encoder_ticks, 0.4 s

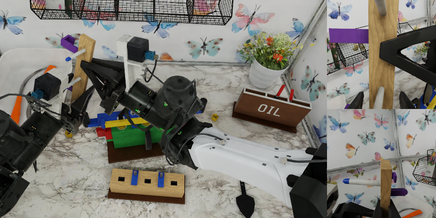R joints 45 105 70 53 -18 16, 350 107 362, 44 84 31, 90 -41 -17, 10. L joints -24 66 35 37 4 14, 349 138 304, 88 -47 9, -43 -86 -26, 49. Camera 1 -4 698, 59 -7 -80, -3 -100 6
2555,3244,2846,2652,1847,2225,10,1774,2804,2441,2466,2096,2207,49

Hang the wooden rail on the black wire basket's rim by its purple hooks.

2555,3244,2846,2652,1847,2225,0,1773,2806,2449,2471,2095,2207,48
